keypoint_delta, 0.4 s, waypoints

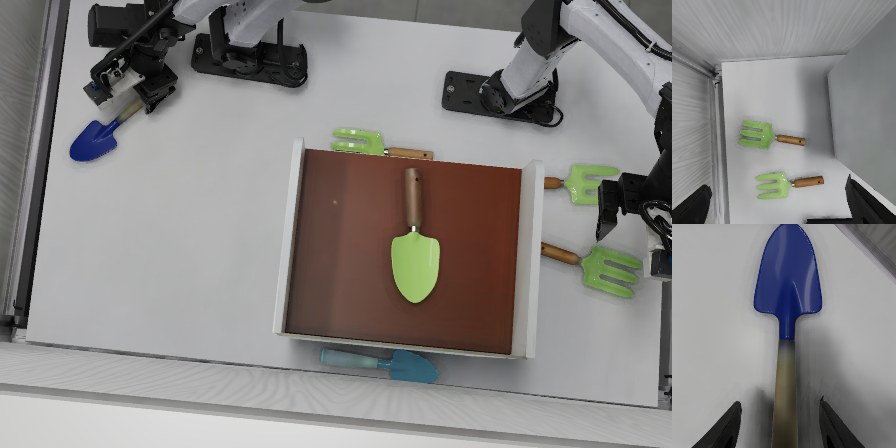R -351 1326 438, -36 86 -36, -68 2 73, 55. L 408 1046 148, -8 88 -47, -99 -1 16, 92. Camera 1367, 0 99 16, 100 0 0

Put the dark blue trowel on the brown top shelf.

R488525490495499497489496504 L500500500
